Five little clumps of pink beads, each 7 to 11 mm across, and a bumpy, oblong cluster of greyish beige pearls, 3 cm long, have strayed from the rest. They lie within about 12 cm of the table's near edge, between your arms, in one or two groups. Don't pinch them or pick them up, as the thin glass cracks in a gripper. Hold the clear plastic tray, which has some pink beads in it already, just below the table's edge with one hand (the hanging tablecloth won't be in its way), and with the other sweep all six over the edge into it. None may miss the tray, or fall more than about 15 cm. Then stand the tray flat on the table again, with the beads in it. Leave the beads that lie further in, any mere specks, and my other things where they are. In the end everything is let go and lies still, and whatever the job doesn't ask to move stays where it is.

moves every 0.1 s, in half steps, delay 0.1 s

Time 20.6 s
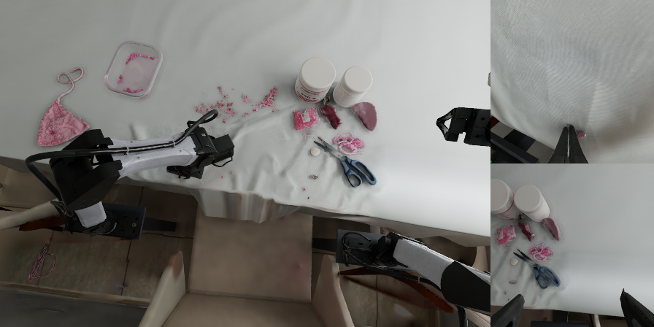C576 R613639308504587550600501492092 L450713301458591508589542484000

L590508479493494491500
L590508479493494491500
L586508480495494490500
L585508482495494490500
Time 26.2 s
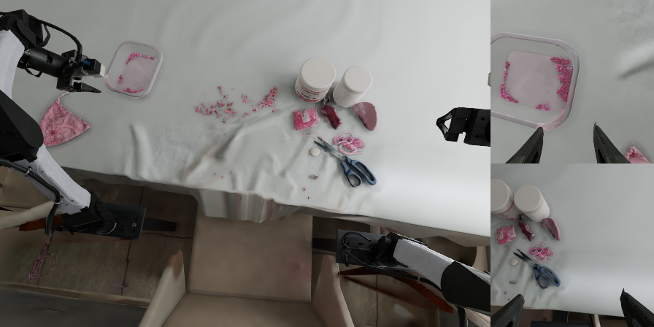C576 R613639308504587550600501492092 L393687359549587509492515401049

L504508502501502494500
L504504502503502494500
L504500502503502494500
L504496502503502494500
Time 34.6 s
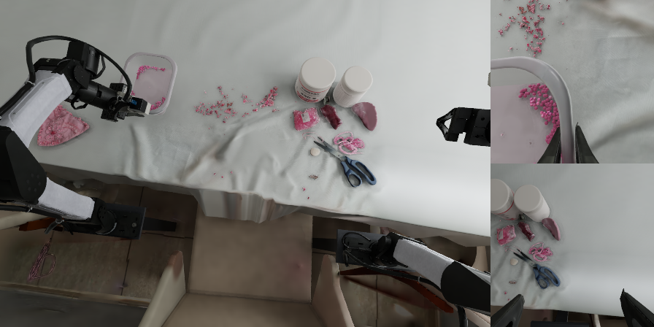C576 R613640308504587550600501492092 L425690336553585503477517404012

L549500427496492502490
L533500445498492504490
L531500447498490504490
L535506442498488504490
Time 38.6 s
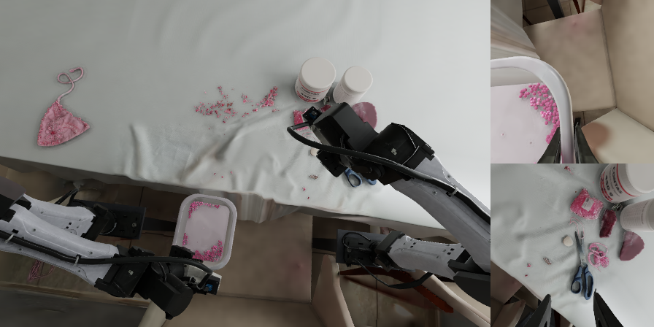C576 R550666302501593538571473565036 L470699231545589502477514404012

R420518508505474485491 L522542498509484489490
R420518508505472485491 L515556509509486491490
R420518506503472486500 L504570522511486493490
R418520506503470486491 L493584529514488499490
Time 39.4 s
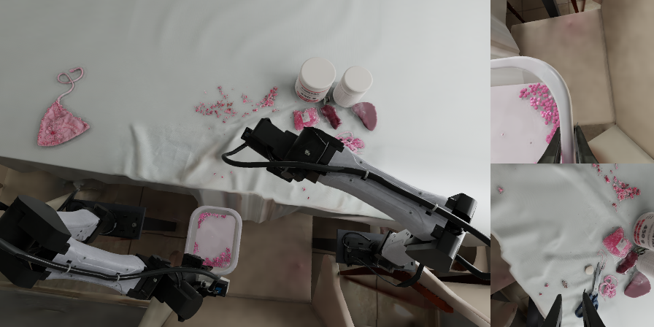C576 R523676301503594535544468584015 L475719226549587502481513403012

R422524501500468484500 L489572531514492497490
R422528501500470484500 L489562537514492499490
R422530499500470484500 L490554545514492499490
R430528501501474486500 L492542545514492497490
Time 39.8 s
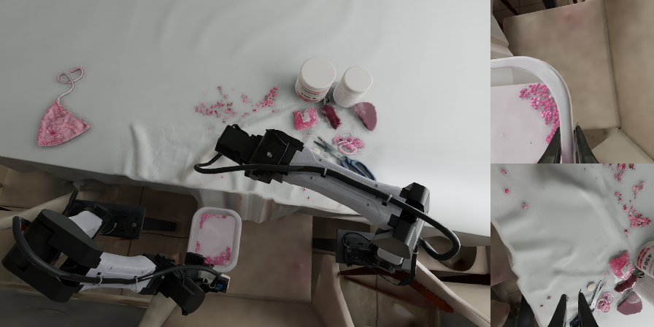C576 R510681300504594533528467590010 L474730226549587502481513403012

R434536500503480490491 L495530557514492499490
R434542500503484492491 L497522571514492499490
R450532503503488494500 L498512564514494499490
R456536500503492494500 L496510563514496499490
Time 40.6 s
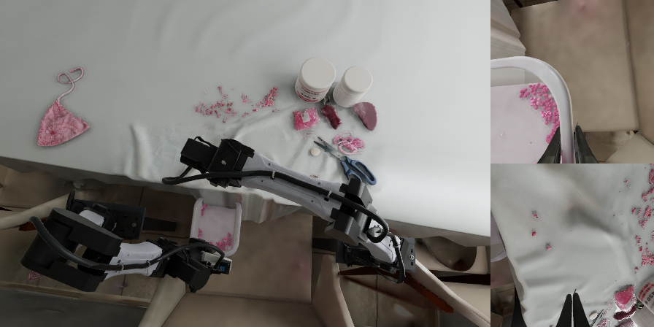C576 R493692299505594533514467593000 L475735237548588505483515403012

R476518502 L498496538508498497490
R476518502 L498496540508496497490
R478520500 L498494538508496495490
R480518502 L499492532510496495490
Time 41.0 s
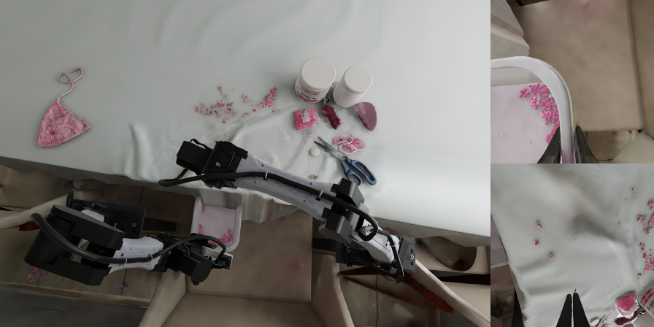C576 R490695299505594533514467593000 L475736240547588505482515403012

R486514501 L497492530510496495490
R486514501 L499490530508496495490
R486514501 L499490534508494495490
R488514501 L501490532507494493490
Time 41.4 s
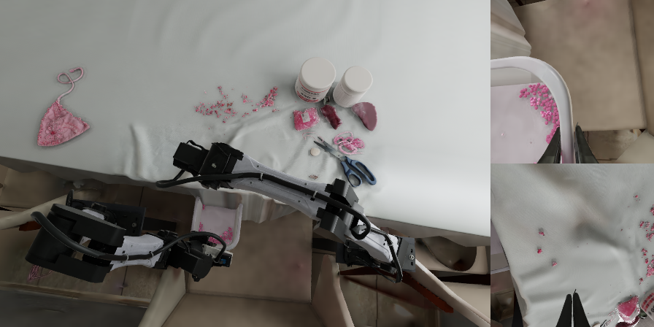C576 R487697299504594533513467593000 L475736242547588504481515403012

R492512501 L500488526507496493490
R494508501 L498490522508496495490
R496504502 L498490522508494495490
R498504500 L498488522508494495490
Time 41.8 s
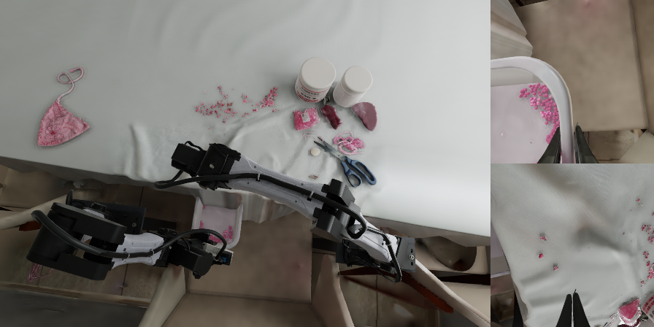C576 R486698299504594533513467593000 L476736242547588504481515403012

R498506500 L498490522508494495490
R498506500 L500490520508494495490
R498504502 L502492518508494495490
L501494512506496495490
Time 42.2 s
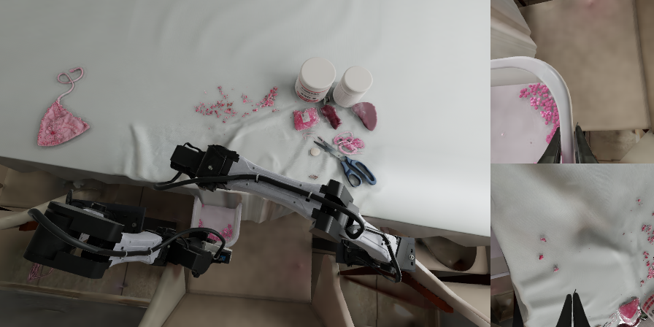C576 R486699299505594534513466593000 L475735244548588506482516403012

L503496508
hold
hold
hold
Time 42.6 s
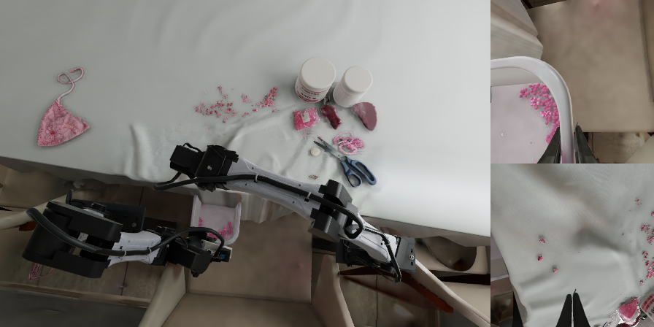C576 R486699299506594534514465593000 L475735245549587509484519403012

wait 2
R496514498
R490528499
R484546498
R484556496
R487554493
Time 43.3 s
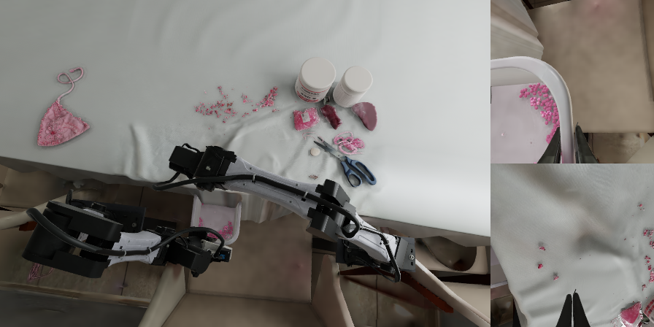C576 R484702300505594535514465593000 L475735245549586509484519403012

R493538495
R499532494
R504534496
R507536493
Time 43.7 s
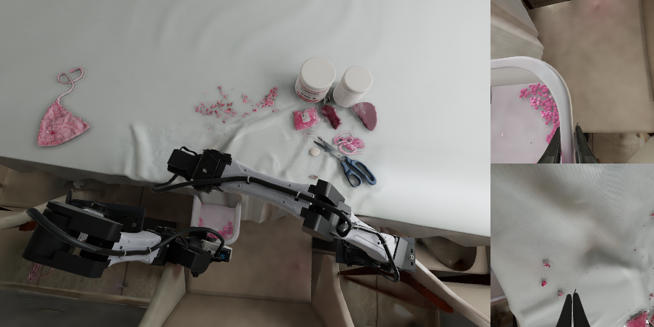C576 R482706300504594535515465592000 L475735245549586509484519403012

R509534493497500494500
R509534493
R507536493
R509534493
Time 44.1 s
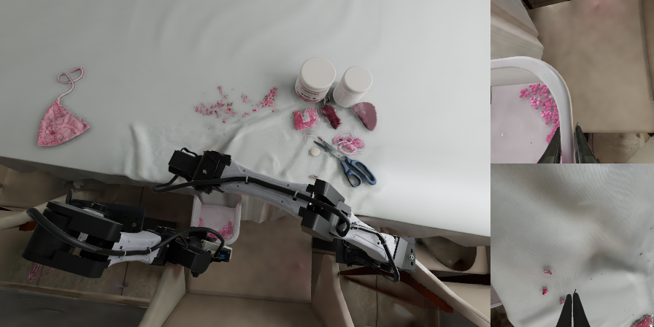C576 R482709300504594535515465592000 L475735245549586509484519403012

R509532493
R509532493
R509528493
R509524493
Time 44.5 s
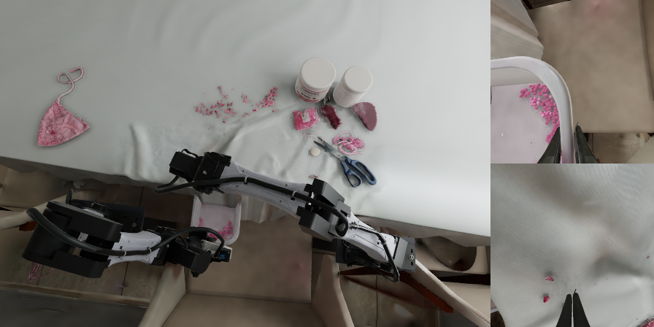C576 R482711300504594535515465592000 L475735245549586509484519403012

R509520493
R509520493
R509520493
R507520493
R506514495
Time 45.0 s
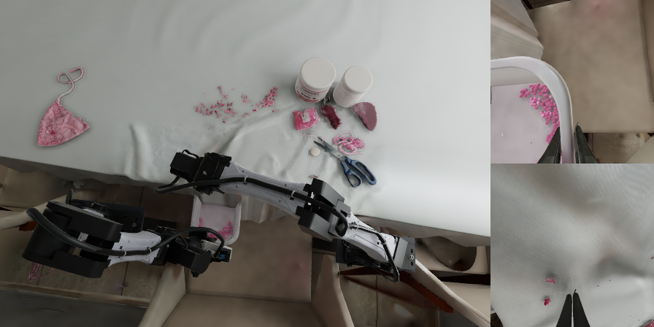C576 R482712299505594535514465593000 L475735245549587509484519403012

R504508496
R502506498
hold
hold
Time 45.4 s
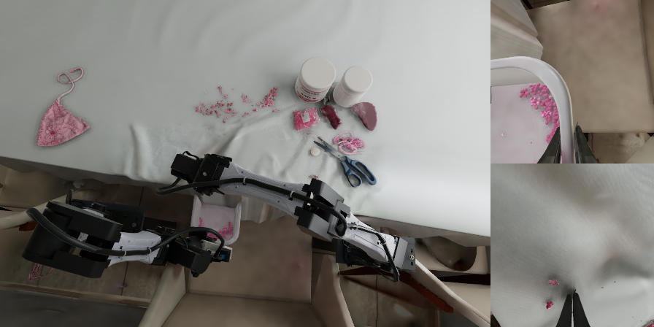C576 R483713299506594535514465593000 L475735245549587508484519403012

hold
R500504498
R500504496
R499506488
R496506480
R494506462
R493506446
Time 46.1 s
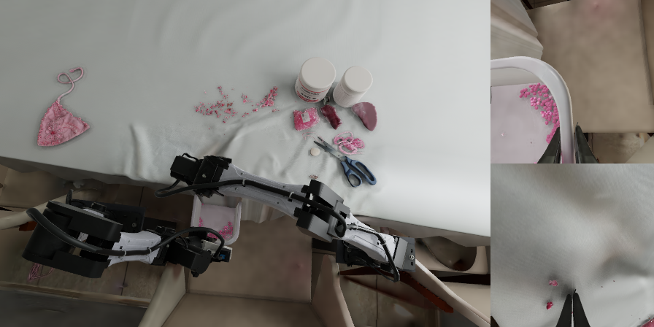C576 R483713299507593537514462591000 L475735245549587508484519403012

R489506427492500501500
R485506411490498501500
R485506407486498503500
R489506409486498501500
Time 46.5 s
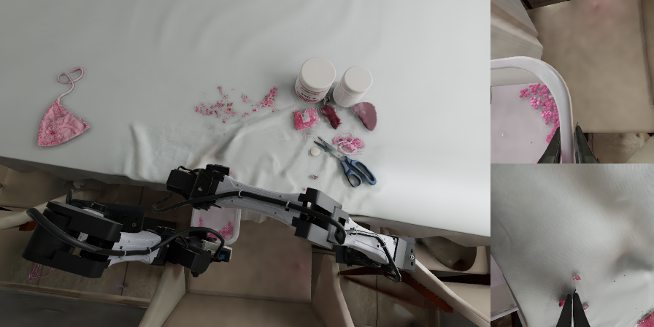C576 R481713293507591541514458590000 L475735245549587508484519403012

R492504412484500502500
R492504414484500502500
R493492422484500504500
R493480430484500504500
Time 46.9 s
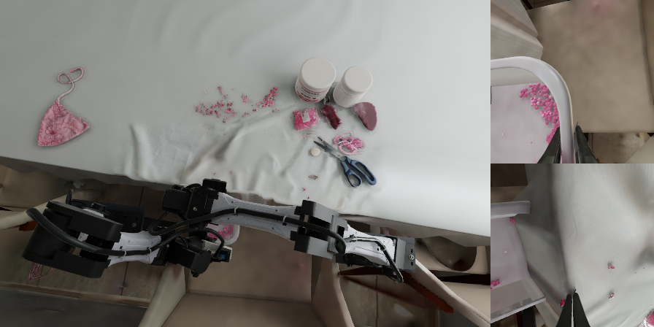C576 R479714283507591542513458590000 L475735245549587508484519403012

R500462458484502504500
R500438496493506507500
R502436540497512510500
R507442572499516514500
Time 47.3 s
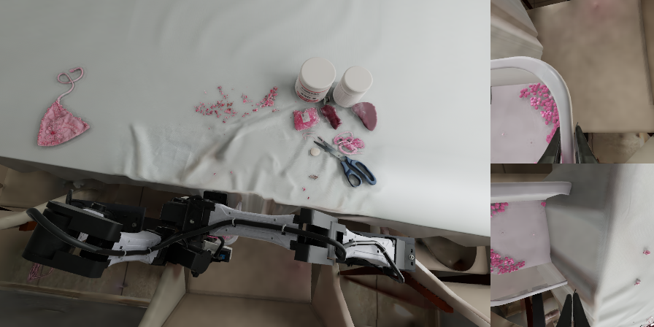C576 R482713275511593535511464593000 L475735245549587508484519403012

R518452587501518512500
R523454590501516512500
R524454584501512510500
R526454584501512510500
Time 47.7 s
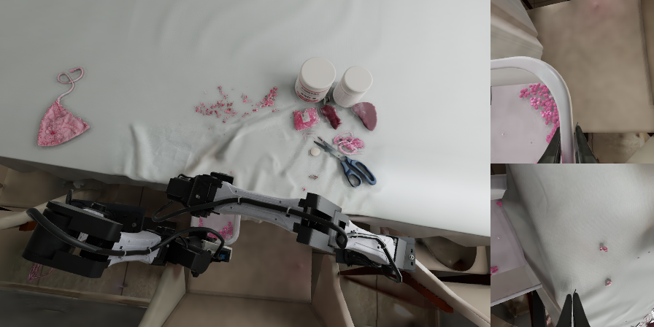C576 R486712287514593533521464591000 L475735245549587508484519403012

R516452561501506510500
R511460555503504512500
R509470555503504512500
R508484539503502510500
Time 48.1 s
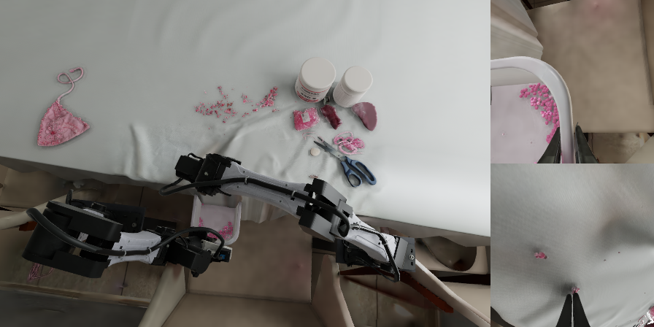C576 R490713298515593533528464589000 L475735245549587508484519403012

R507500527501500506500
R505506510
R504512496
R498510478
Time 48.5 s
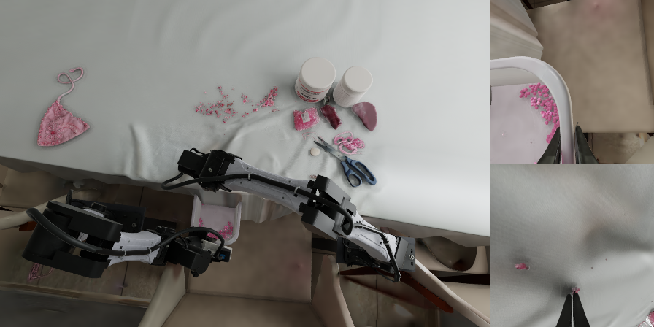C576 R490713301512593534530464588000 L475735245549587508484519403012

R492510461
R489510443
R483508427
R481506423
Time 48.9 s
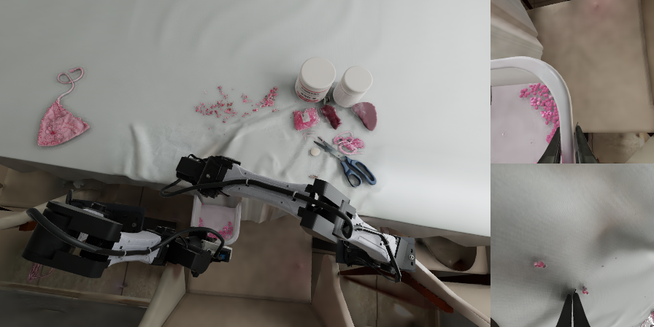C576 R488713297512593536529462588000 L475735245549587508484519403012

R479506424494502501500
R479504432494504501500
R478504436494504503500
R474504440494504505500
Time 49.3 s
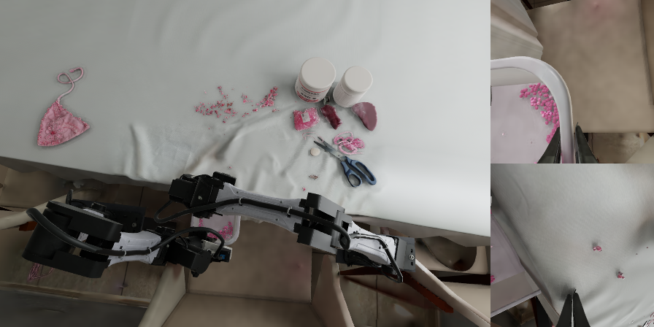C576 R486713286513592537528461588000 L475735245549587508484519403012

R474504438492502505500
R477490446492502503500
R480476454492502503500
R475450488497500508500
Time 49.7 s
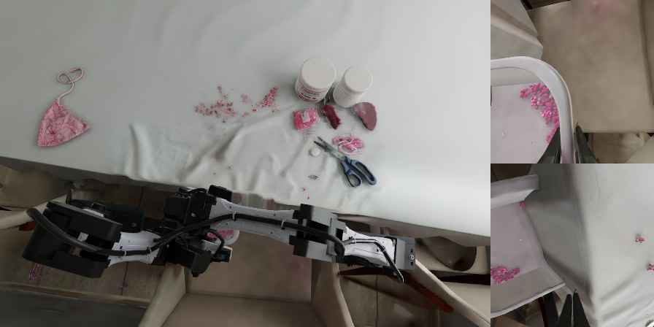C576 R484715276515593534527463589000 L475735245549587508484519403012

R471434515499496512500
R471446549499484510500
R473466573499474506500
R482482584498470500500
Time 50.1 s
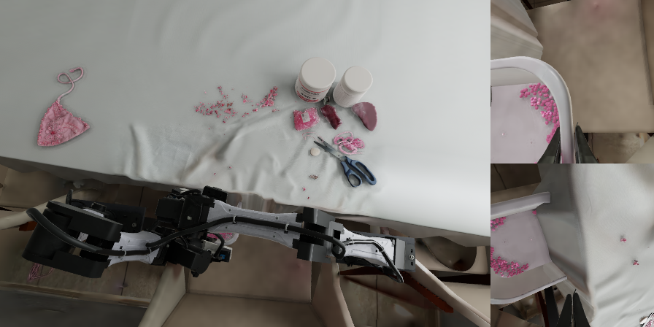C576 R480708277510593534525464590000 L475735245549587508484519403012

R482490590500466500500
R476488589500460502500
R476482583500458502500
R477490575498462500500
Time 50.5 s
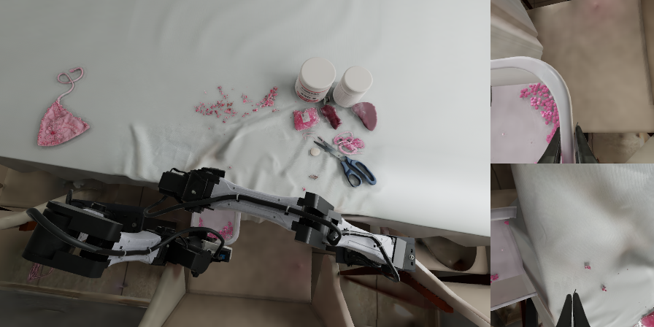C576 R478709291506593535513464593000 L475735245549587508484519403012

R478502566498466500500
R486518542498474500500
R490528521498482502500
R498520498498488500500
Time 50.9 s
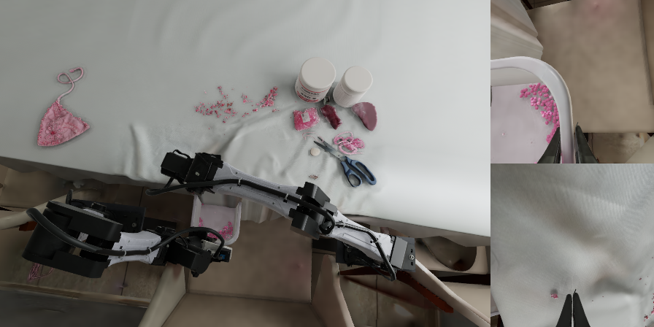C576 R475712300501593536501464593000 L475735245549587508484519403012

R504508484498492498500
R507508467496494498500
R507508451496496496500
R507508429492496497500
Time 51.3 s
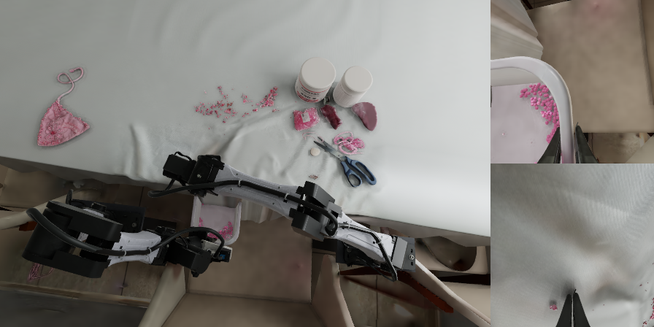C576 R475713300499592539500461592000 L475735245549587508484519403012

R506506415490496497500
R503506409488498499500
R499506410488498501500
R500506414486500501500
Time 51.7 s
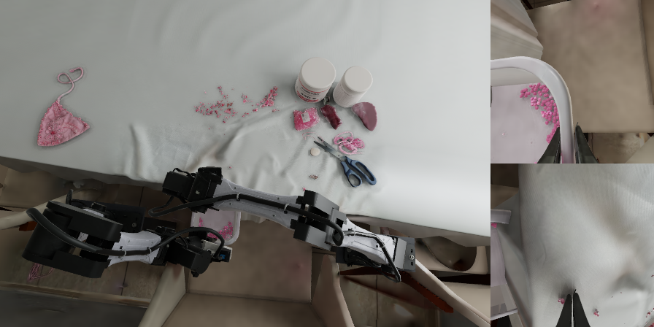C576 R476713291501591541498459591000 L475735245549587508484519403012

R500506416486498501500
R501498422484498502500
R501490424484498502500
R502468440484502502500
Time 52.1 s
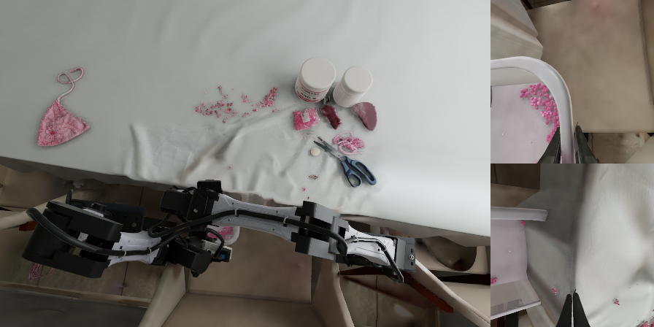C576 R476714282501591541497459591000 L475735245549587508484519403012

R502438458488504505500
R503404494495518511500
R506376516500528516500
R502380522502530520500
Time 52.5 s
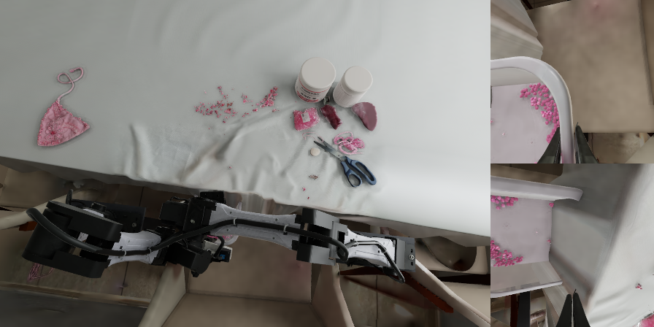C576 R481711275509593535497466594000 L475735245549587508484519403012

R502398524504530522500
R498420522504522520500
R494432517504514520500
R487438513502508520500
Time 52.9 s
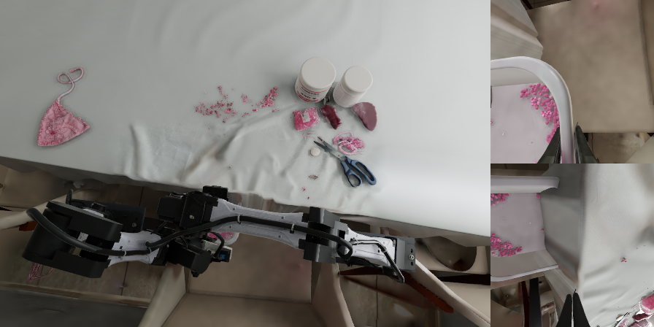C576 R483704276512593534508465593000 L475735245549587508484519403012

R491438511502504516500
R491438511502504516500
R489438511502504516500
R489446511502502516500
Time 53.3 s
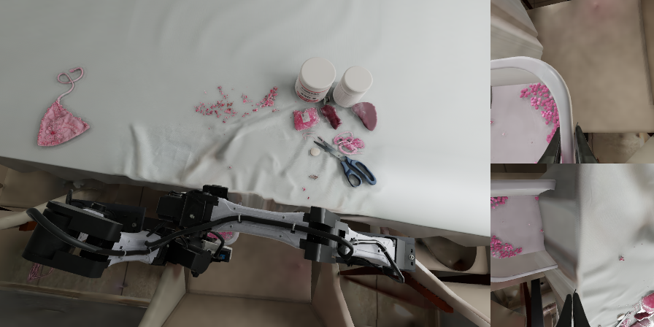C576 R483702276511593534511465593000 L475735245549587508484519403012

R493462507501502512500
R500484502
R500504498
R500512498
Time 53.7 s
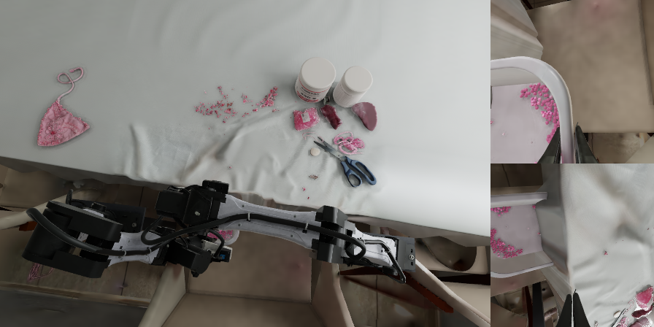C576 R482695278505594535514465593000 L475735245549587508484519403012

R500510498
R500510500
R502510500
R502510500
R502510500
R502510500
R502510500
R502510500
R502510500
R502510500
R502510500
R502508500
R502508500
R502508500
R507516511
R512524523500504496500
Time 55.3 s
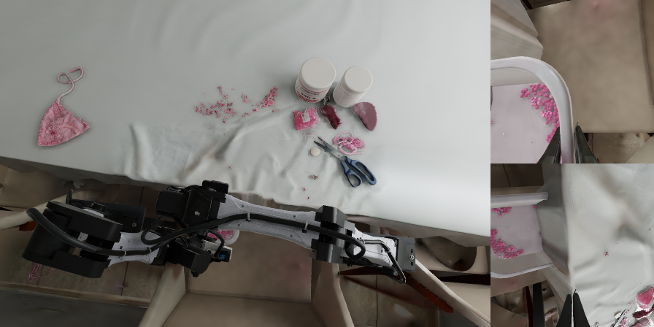C576 R482696278505594535514465593000 L475735245549587508484519403012

R521526548500508498500
R521522568500510500500
R519514556500506500500
R518512559500506500500
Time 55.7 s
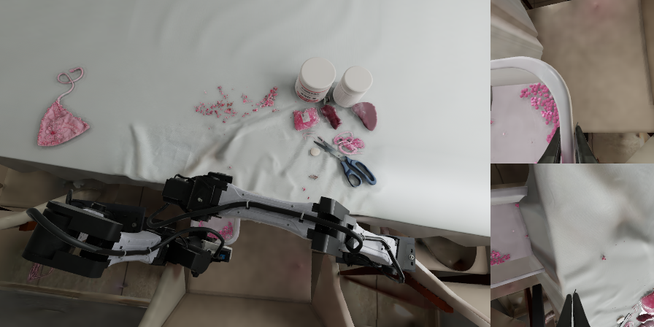C576 R485701285508594534520465592000 L475735245549587508484519403012

R520516560500506498500
R513514547
R517522557500504498500
R516522561500504500500
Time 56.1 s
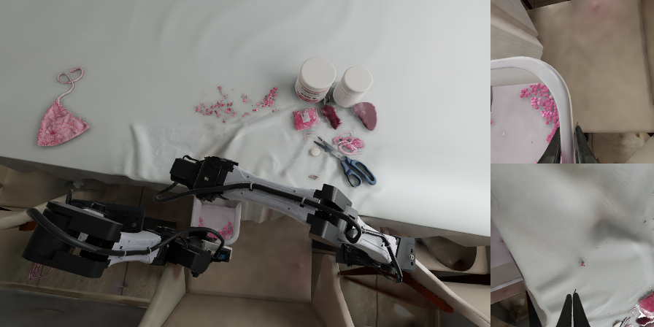C576 R487704295510594534525465590000 L475735245549587508484519403012

R517520553500504498500
R517522547500504496500
R510520537
R501514532500500500500
